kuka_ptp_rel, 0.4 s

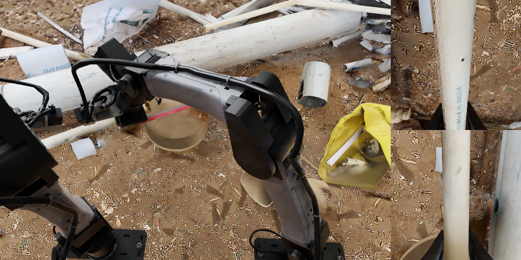R joints 55 123 106 -46 -8 -65, 283 219 109, 15 46 -88, 82 44 37, 27. L joints 47 90 72 -75 -1 109, 174 418 113, -5 -3 -100, -88 -48 6, 25. Camera -125 2 699, 54 3 -84, 6 -100 0

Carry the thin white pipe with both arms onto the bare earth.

R: PTP_REL {A1 -1.48, A2 -10.99, A3 -14.18, A4 1.55, A5 0.20, A6 3.36}
R: GRIP(5.0)
L: PTP_REL {A1 -6.96, A2 -4.97, A3 -4.24, A4 -3.24, A5 -0.44, A6 -2.57}
L: GRIP(4.0)
